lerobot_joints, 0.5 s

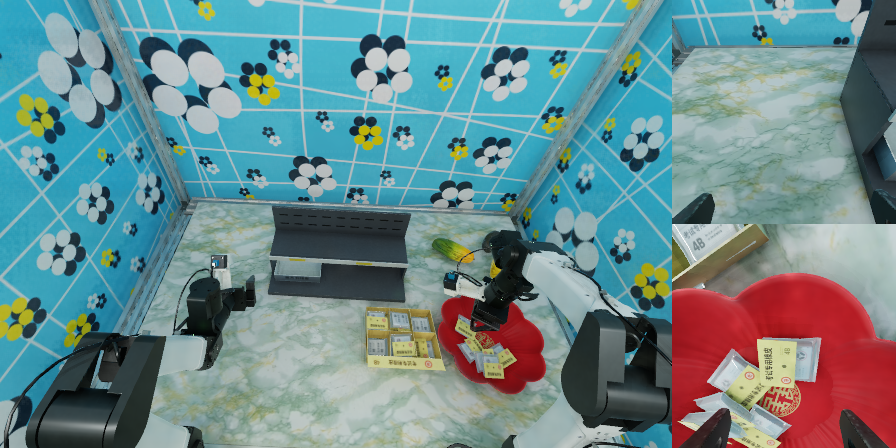R joints -4 101 76 -66 -6 -68, 315 -309 82, -2 10 -99, 90 -44 -6, 65. L joints -1 89 22 43 -2 -2, 388 304 82, 92 2 -40, 3 -100 1, 93. Camera -51 45 797, 67 0 -74, 3 -100 3
{"right_j1.pos": -3.7, "right_j2.pos": 100.9, "right_j3.pos": 75.6, "right_j4.pos": -65.6, "right_j5.pos": -6.0, "right_j6.pos": -67.7, "right_grip.pos": 70, "left_j1.pos": -1.4, "left_j2.pos": 88.8, "left_j3.pos": 22.1, "left_j4.pos": 43.2, "left_j5.pos": -2.2, "left_j6.pos": -1.9, "left_grip.pos": 100}

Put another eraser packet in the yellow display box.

{"right_j1.pos": -3.4, "right_j2.pos": 102.1, "right_j3.pos": 74.7, "right_j4.pos": -63.9, "right_j5.pos": -5.9, "right_j6.pos": -67.0, "right_grip.pos": 65, "left_j1.pos": -1.4, "left_j2.pos": 88.8, "left_j3.pos": 22.1, "left_j4.pos": 43.2, "left_j5.pos": -2.2, "left_j6.pos": -1.9, "left_grip.pos": 100}
